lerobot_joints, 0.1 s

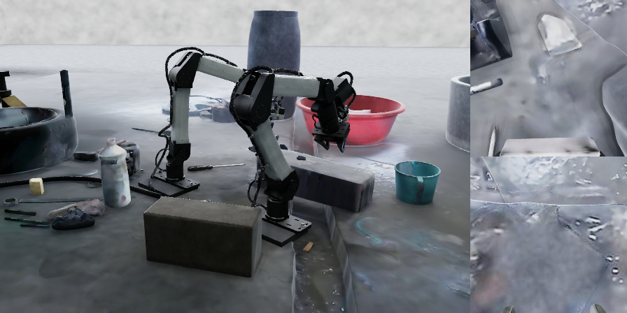R joints -11 61 54 -52 -8 -16, 265 -258 181, 53 4 -85, 11 -99 2, 48. L joints -24 94 75 -54 -1 -3, 331 86 137, 28 -10 -95, -35 -94 -1, 52. Camera -885 -864 558, 71 64 -31, 67 -74 0
{"right_j1.pos": -10.8, "right_j2.pos": 60.8, "right_j3.pos": 53.9, "right_j4.pos": -52.2, "right_j5.pos": -8.1, "right_j6.pos": -15.5, "right_grip.pos": 51, "left_j1.pos": -23.8, "left_j2.pos": 93.7, "left_j3.pos": 75.3, "left_j4.pos": -54.2, "left_j5.pos": -1.2, "left_j6.pos": -3.4, "left_grip.pos": 55}

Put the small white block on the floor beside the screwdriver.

{"right_j1.pos": -7.3, "right_j2.pos": 60.2, "right_j3.pos": 53.0, "right_j4.pos": -50.9, "right_j5.pos": -7.1, "right_j6.pos": -13.0, "right_grip.pos": 51, "left_j1.pos": -16.9, "left_j2.pos": 89.3, "left_j3.pos": 72.3, "left_j4.pos": -53.0, "left_j5.pos": -1.8, "left_j6.pos": -1.6, "left_grip.pos": 40}
